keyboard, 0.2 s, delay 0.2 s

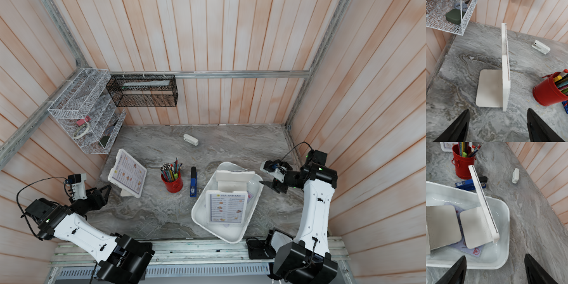R 202 629 347, -65 58 49, 39 -29 87, 66. L -456 670 306, 9 48 87, 97 -22 2, 65. Camera 883, -1 77 63, 100 1 0

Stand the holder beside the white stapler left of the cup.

-
